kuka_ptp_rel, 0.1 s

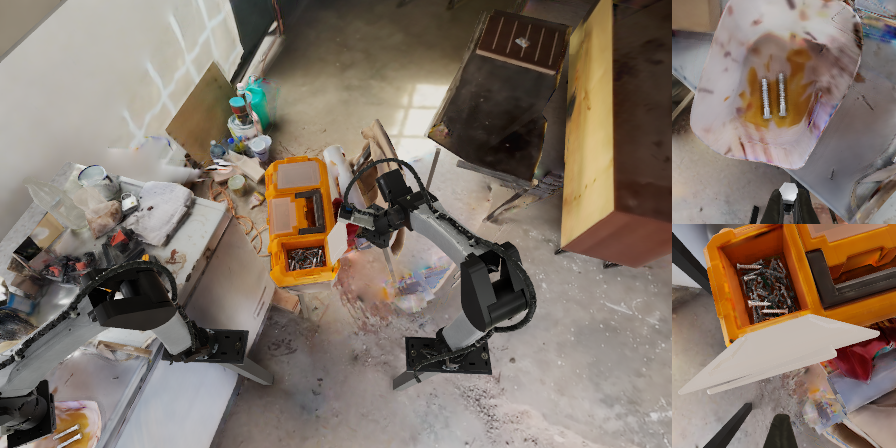R joints 27 92 64 -41 -28 -51, 278 -79 122, 6 56 -82, 99 -12 -1, 0. L joints 129 81 68 -60 4 11, -179 553 163, -13 28 -95, 89 45 1, 10. Camera -157 -46 1000, 47 3 -88, 4 -100 -1

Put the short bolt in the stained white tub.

L: PTP_REL {A1 0.05, A2 2.16, A3 -2.23, A4 4.77, A5 -0.01, A6 0.26}
L: GRIP(5.0)
